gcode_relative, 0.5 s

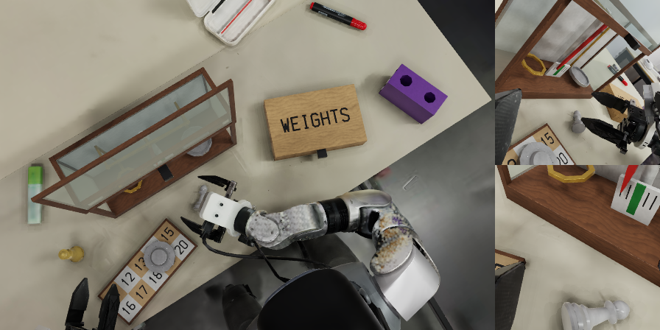R 284 58 61, 77 49 -41, 56 -82 7, 78. L 231 260 171, 74 -67 -9, -46 -60 66, 79. Camera 151 26 952, 15 -10 -98, -54 -84 0

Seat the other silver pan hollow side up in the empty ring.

T1 G91 G1 X-20.8 Y34.9 Z2.1 A-2.0 B3.5 C19.2 S78.8
T2 G91 G1 X0.0 Y0.0 Z0.0 A0.0 B0.0 C0.0 S78.9
